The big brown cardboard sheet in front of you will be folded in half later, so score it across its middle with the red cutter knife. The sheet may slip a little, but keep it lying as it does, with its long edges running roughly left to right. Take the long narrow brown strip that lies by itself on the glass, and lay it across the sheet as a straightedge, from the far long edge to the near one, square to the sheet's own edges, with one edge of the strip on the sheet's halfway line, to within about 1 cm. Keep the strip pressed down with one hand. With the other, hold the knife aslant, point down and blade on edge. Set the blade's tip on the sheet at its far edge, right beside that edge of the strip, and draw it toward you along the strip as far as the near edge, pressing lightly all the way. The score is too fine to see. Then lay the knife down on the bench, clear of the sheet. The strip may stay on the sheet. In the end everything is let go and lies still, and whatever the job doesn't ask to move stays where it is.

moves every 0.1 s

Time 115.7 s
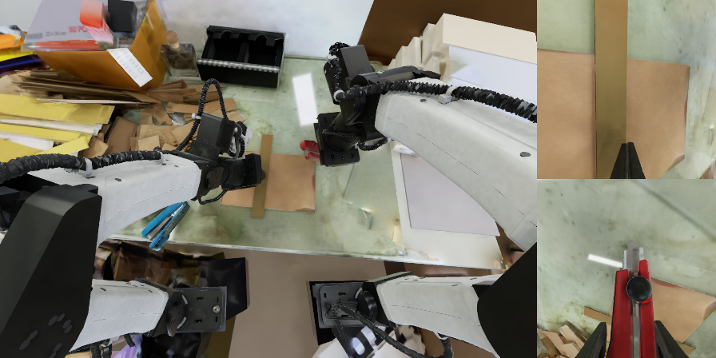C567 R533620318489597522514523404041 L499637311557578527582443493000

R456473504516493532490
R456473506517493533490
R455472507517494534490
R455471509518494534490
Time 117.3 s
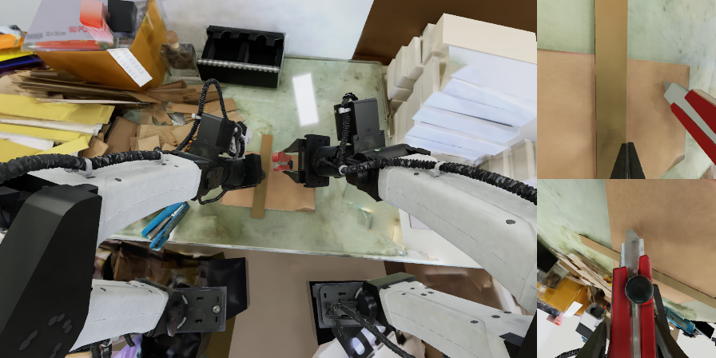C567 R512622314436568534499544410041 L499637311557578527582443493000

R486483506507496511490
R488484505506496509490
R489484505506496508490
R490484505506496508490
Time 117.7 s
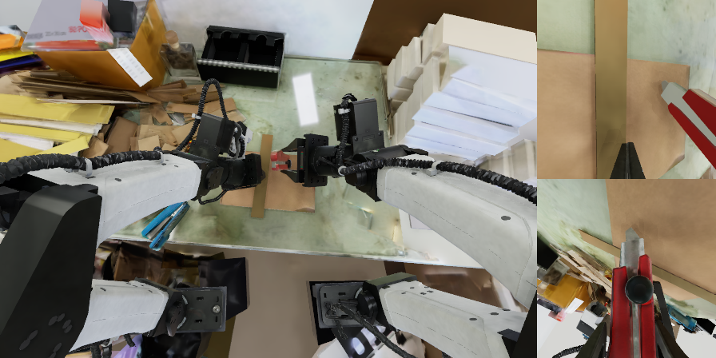C567 R511622314433566534499544410041 L499637311557578527582443493000

R491485505506497507490
R493487504505498505490
R496491503504498503490
R498494502503499502490
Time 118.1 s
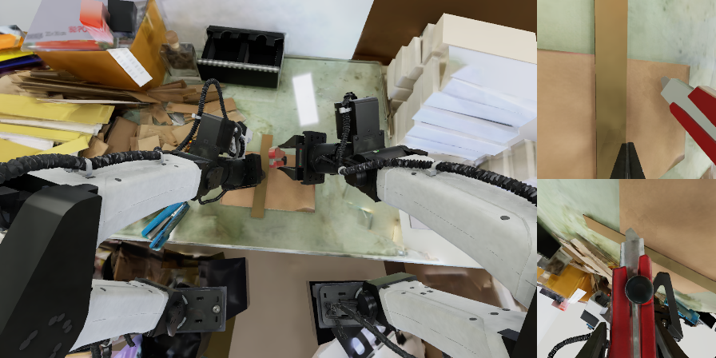C567 R509619315429561534498547412041 L499637311557578527582443493000

R499496502
R501497501
R501498500
R501499500
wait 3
R509504496500497492490
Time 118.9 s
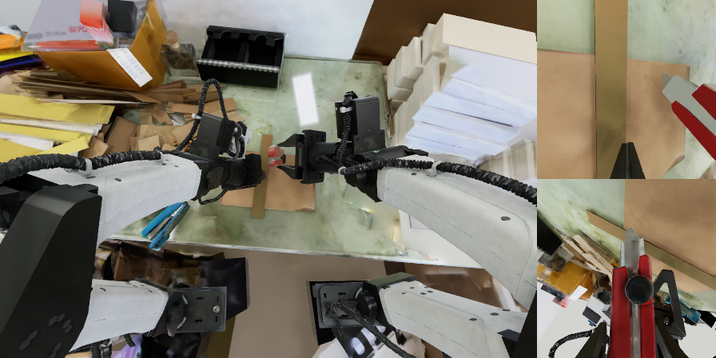C567 R508619315428560535498548413041 L499637311557578527582443493000

R517509491500494484490
R524509490500491477490
R528504493502489474490
R532499498504488472490
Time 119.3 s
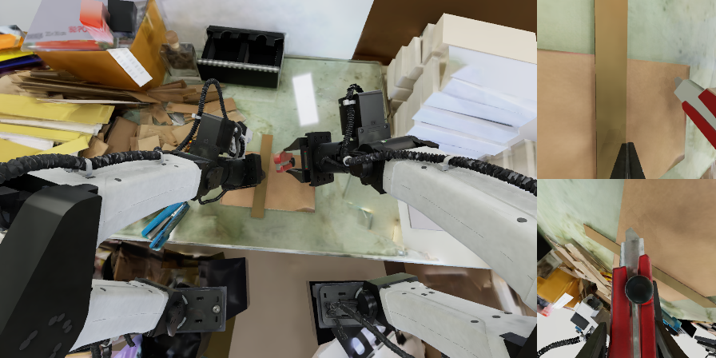C567 R514620314436571531513549414041 L499637311557578527582443493000

R535500498504487470490
R537501499503487470490
R538502499502488470490
R539504501502488470490
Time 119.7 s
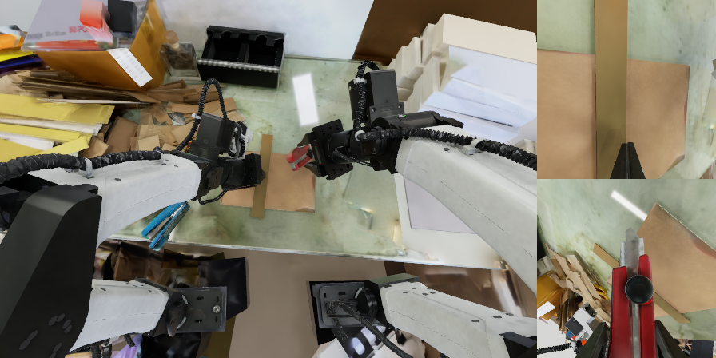C567 R523617316451582531533550420041 L499637311557578527582443493000

R539507502501489469490
R539509504501489469490
R540510505501489469490
R540511506501490468490
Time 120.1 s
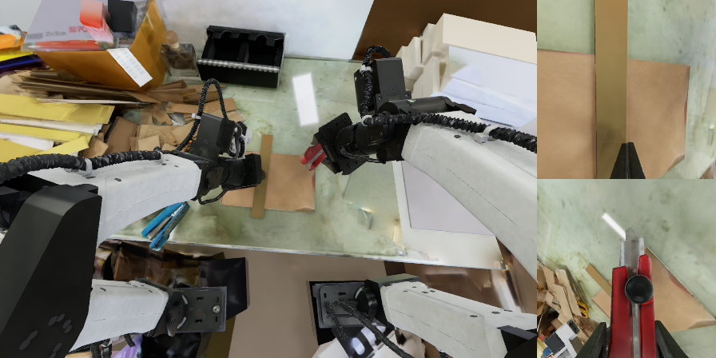C567 R532618318469589532552545428041 L499637311557578527582443493000

R540510507501490468490
R539510509501490468490
R539510510501490468490
R539510511502491468490
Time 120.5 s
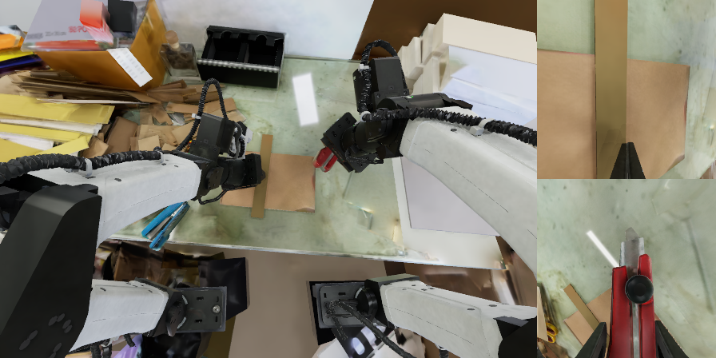C567 R541620320488593534569532435041 L499637311557578527582443493000

R539509513503491468490
R538510515504491468490
R537513515504491468490
R536518512504492467490
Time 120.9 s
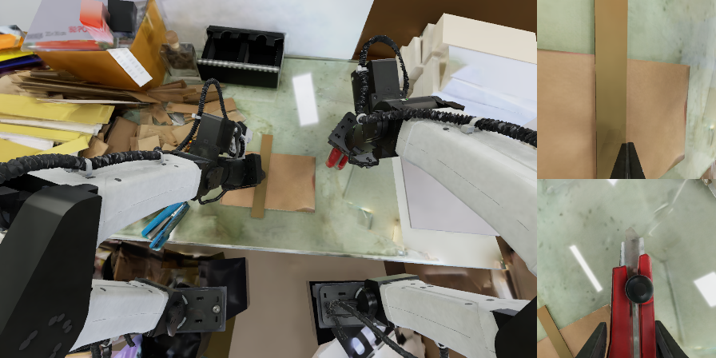C567 R549622324507592540580518443041 L499637311557578527582443493000

R534519511504492467490
R529519511504493470490
R524517512504494472490
R514521508502496482490
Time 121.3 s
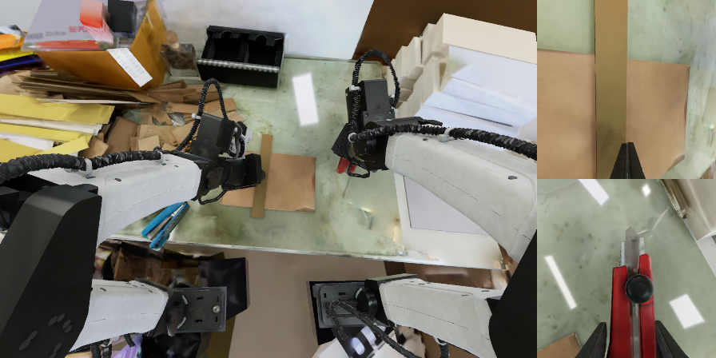C567 R556629325524587544586502449041 L499637311557578527582443493000

R505525504500498491490
R503524502499499495490
R504523501499500495490
R504520500498500495490
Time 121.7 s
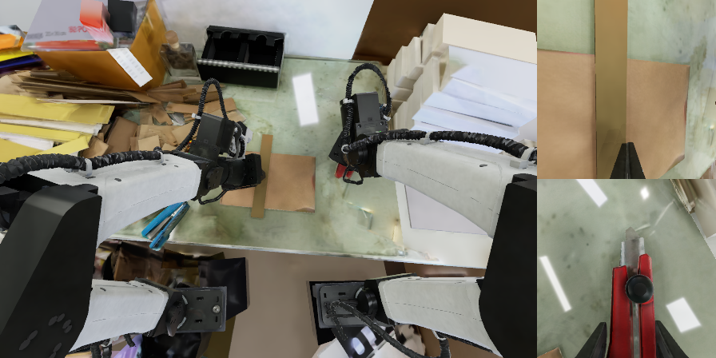C567 R556635325525586544586501450041 L499637311557578527582443493000

R504518498497500495490
R504515497496500494490
R504512496496500494490
R504511495496500494490
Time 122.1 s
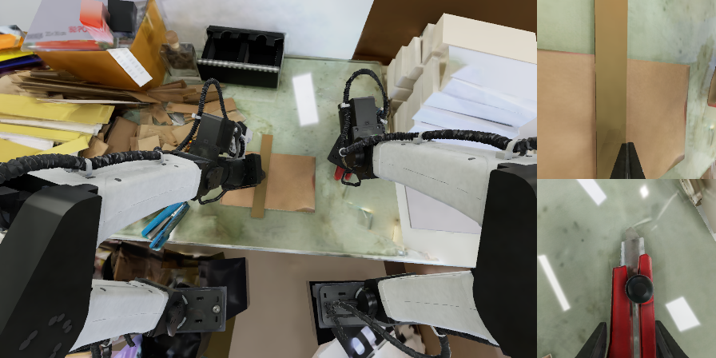C567 R556637325525587543586500450041 L499637311557578527582443493000

R505509495496500494490
R505509495496500494523
R504508496496500494523
R504508496496500495520
